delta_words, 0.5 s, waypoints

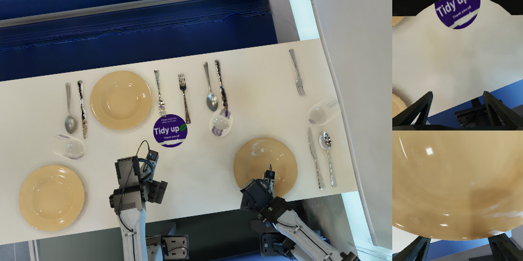R 227 1182 -37, 3 99 10, 98 -1 -22, 92. L -153 1080 27, 7 98 19, 95 0 -32, 92. Camera 1196, 0 98 18, 100 0 0

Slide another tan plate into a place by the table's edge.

R right 27 up 7 away 102 tipaway 3 ccw 7 tipright 1 L left 123 down 7 near 9 tipaway 2 ccw 26 tipright 2 open 1
